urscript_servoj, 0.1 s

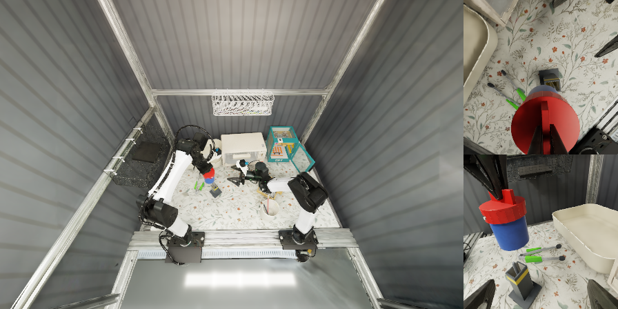R joints 35 105 46 52 -42 2, 318 54 178, 22 97 -9, 96 -23 -12, 92. L joints -19 91 101 -85 8 32, 293 179 254, 17 -21 -96, -79 -61 0, 6. Camera -115 49 882, 63 0 -77, -1 -100 -1
servoj([0.6048, 1.8402, 0.8094, 0.9131, -0.7332, 0.0348]) # right
rq_move(3) # right
servoj([-0.3262, 1.5958, 1.7550, -1.4835, 0.1455, 0.5620]) # left
rq_move(240) # left

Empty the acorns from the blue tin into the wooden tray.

servoj([0.6190, 1.8969, 0.8654, 0.9892, -0.8241, -0.0033]) # right
rq_move(0) # right
servoj([-0.3122, 1.6400, 1.8293, -1.4773, 0.2187, 0.6483]) # left
rq_move(255) # left
